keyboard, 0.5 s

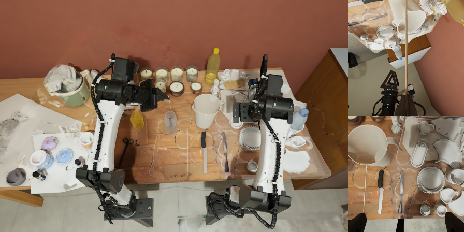R 263 681 421, -1 88 47, 100 0 2, 94. L -40 617 449, 76 58 28, -5 -37 93, 1. Camera 1000, -2 85 52, 100 2 0

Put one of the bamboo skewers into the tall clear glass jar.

L> a1 f64 w12 k2 x1
